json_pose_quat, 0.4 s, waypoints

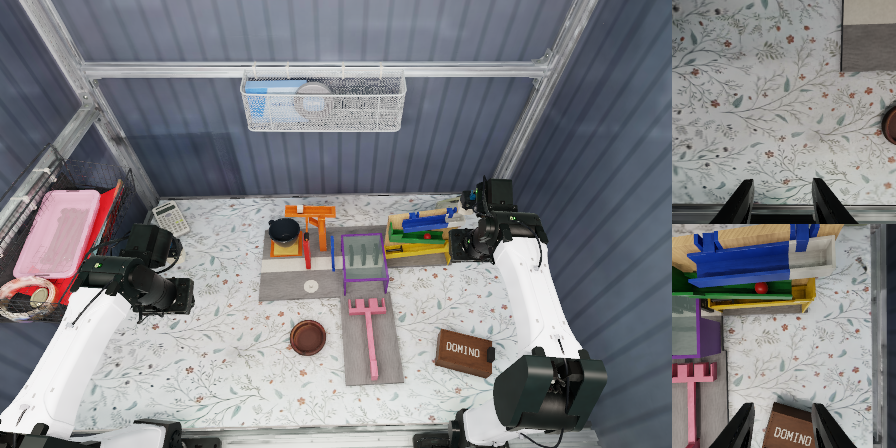R 357 -331 244, 45 0 -89, -1 -100 0, 39. L 254 285 218, 29 1 -96, 0 -100 -2, 39. Camera -113 -45 925, 63 0 -78, -2 -100 -1
{"right": {"position": [0.357, -0.331, 0.244], "rotation": [0.002, 0.973, -0.003, 0.232], "gripper": 0.039}, "left": {"position": [0.254, 0.285, 0.218], "rotation": [0.008, -0.989, 0.001, -0.149], "gripper": 0.039}}

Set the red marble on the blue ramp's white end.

{"right": {"position": [0.327, -0.322, 0.239], "rotation": [-0.001, 0.984, -0.003, 0.177], "gripper": 0.040}, "left": {"position": [0.254, 0.285, 0.219], "rotation": [0.008, -0.989, 0.002, -0.149], "gripper": 0.040}}
